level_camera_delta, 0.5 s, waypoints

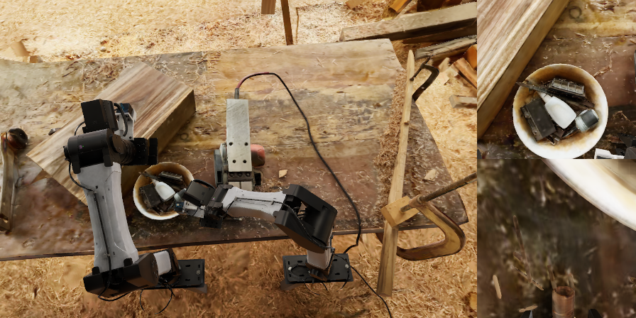R -113 948 278, -26 96 12, 11 -9 99, 37. L -276 674 368, -1 89 45, 100 -1 3, 95. Camera 971, -1 89 46, 100 1 0

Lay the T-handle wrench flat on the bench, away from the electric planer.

R501515502500500501499
